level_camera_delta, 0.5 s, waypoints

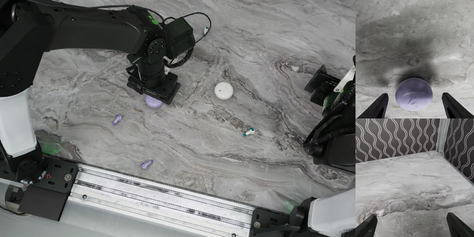R 381 627 385, 40 31 86, 90 8 -44, 90. L -63 697 375, -1 100 0, 89 0 -45, 71. Camera 723, -1 91 41, 100 1 0

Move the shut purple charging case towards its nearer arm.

R500500500 L497508498499500501487
